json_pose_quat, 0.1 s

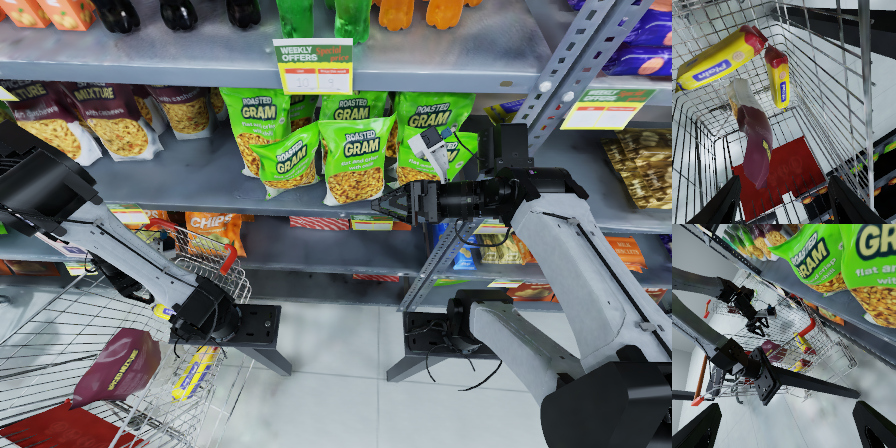R 170 -71 211, 17 91 -39, 57 -41 -71, 94. L 74 460 -47, -35 -15 -92, -52 -79 33, 67. Camera -139 3 651, 51 2 -86, 5 -100 0
{"right": {"position": [0.170, -0.071, 0.211], "rotation": [0.500, -0.807, -0.207, -0.237], "gripper": 0.094}, "left": {"position": [0.074, 0.460, -0.047], "rotation": [0.127, 0.934, -0.299, -0.146], "gripper": 0.067}}

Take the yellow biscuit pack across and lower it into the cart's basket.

{"right": {"rotation": [0.501, -0.806, -0.208, -0.236], "gripper": 0.095}, "left": {"position": [0.071, 0.448, -0.043], "rotation": [0.159, 0.929, -0.298, -0.150], "gripper": 0.068}}
